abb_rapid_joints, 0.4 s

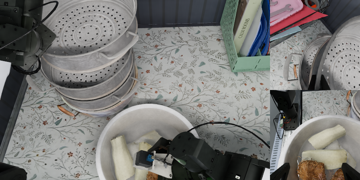R joints 64 70 44 -17 -15 -14, 115 32 157, 7 75 -65, 99 -10 -1, 92. L joints -11 96 124 -85 -29 -57, 368 315 363, 56 37 -74, 74 -63 25, 9. Camera 3 1 793, 48 11 -87, 6 -99 -10
T_ROB_R: MoveAbsJ [63.6,69.7,44.0,-17.0,-15.0,-14.2], vmax, fine, tool0;
T_ROB_R: g_MoveTo 91.9;
T_ROB_L: MoveAbsJ [-11.3,95.9,124.0,-85.0,-29.1,-57.3], vmax, fine, tool0;
T_ROB_L: g_MoveTo 8.7;

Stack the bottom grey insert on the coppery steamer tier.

T_ROB_R: MoveAbsJ [64.3,68.8,51.2,-26.3,-13.4,-15.3], vmax, fine, tool0;
T_ROB_R: g_MoveTo 93.0;
T_ROB_L: MoveAbsJ [-9.0,91.2,113.1,-78.2,-28.3,-56.2], vmax, fine, tool0;
T_ROB_L: g_MoveTo 0.0;
